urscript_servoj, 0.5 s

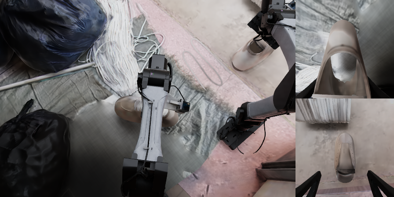R joints -42 83 64 -45 26 42, 200 -530 165, 0 -58 -82, -100 0 0, 94. L joints -45 108 96 -79 1 96, 246 3 143, -2 0 -100, -63 78 2, 74. Camera 88 157 933, 24 -19 -95, -62 -78 0
servoj([-0.7333, 1.4475, 1.1129, -0.7936, 0.4470, 0.7294]) # right
rq_move(1) # right
servoj([-0.7854, 1.8844, 1.6824, -1.3867, 0.0094, 1.6736]) # left
rq_move(56) # left

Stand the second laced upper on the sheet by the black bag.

servoj([-0.7333, 1.4475, 1.1129, -0.7944, 0.4470, 0.7293]) # right
rq_move(0) # right
servoj([-0.6629, 1.8218, 1.6079, -1.3602, 0.0106, 1.3362]) # left
rq_move(69) # left
